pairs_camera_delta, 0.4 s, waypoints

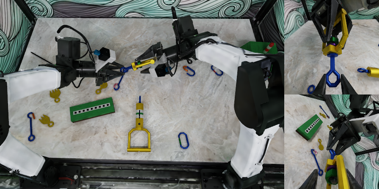R -1 -105 651, -92 28 28, -38 -80 -46, 44. L -79 -90 670, 93 -2 36, 15 93 -34, 24. Camera 698, -2 -42 -91

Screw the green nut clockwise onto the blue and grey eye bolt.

R: position x=+6 y=-9 z=-2 rotation rx=+1.0 ry=+1.1 rz=+0.8 grip=-1 | L: grip=-24
